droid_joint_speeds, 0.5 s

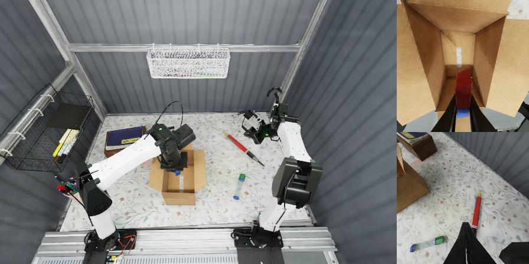R joints -13 100 89 -57 -39 -58, 407 -291 205, 43 56 -71, 79 -61 0, 0. L joints -52 105 106 -84 0 -51, 230 28 196, 6 -9 -99, 0 -100 9, 17. Camera -128 -49 877, 64 -1 -77, -2 -100 0

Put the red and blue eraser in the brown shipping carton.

[0.00, 0.00, 0.00, 0.00, 0.00, 0.00, 1.00, 0.01, 0.17, -0.37, 0.37, -0.02, -0.01, 1.00]
